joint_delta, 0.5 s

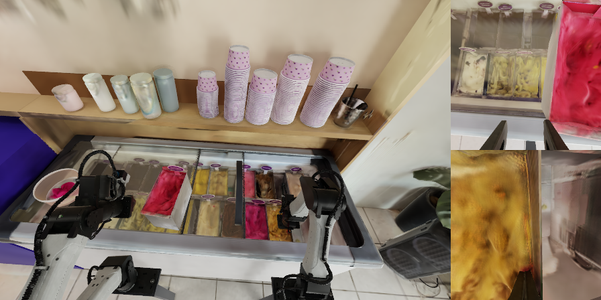R joints -1 131 41 11 14 -1, 300 -355 -124, 18 -24 -95, -4 -97 24, 0. L joints 6 43 50 -62 1 4, 203 330 228, 58 5 -82, 5 -100 -2, 36. Camera -75 -18 836, 68 2 -73, 6 -100 3

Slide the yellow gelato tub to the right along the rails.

R386506517547505386500 L599522664390603602500
